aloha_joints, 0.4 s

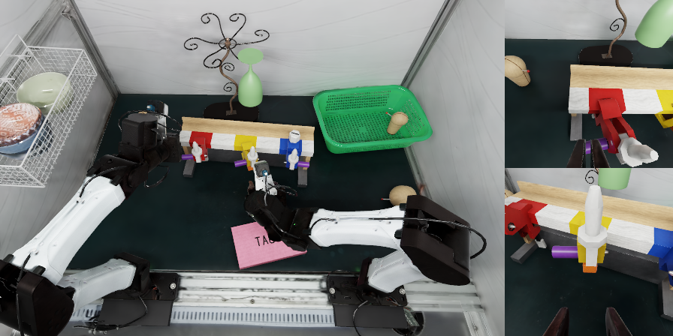R joints 68 84 40 10 46 26, 248 -8 162, 88 26 -39, 29 -96 1, 34. L joints -18 61 52 -25 -6 -12, 334 223 242, 81 -14 -57, -10 -99 11, 7. Camera -153 -1 861, 54 1 -84, 2 -100 0
[-0.310, 1.073, 0.902, -0.433, -0.111, -0.201, 0.08, 1.192, 1.466, 0.704, 0.170, 0.806, 0.446, 0.36]

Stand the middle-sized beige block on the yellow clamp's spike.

[-0.310, 1.073, 0.902, -0.432, -0.111, -0.201, 0.08, 1.190, 1.466, 0.705, 0.232, 0.833, 0.434, 0.37]
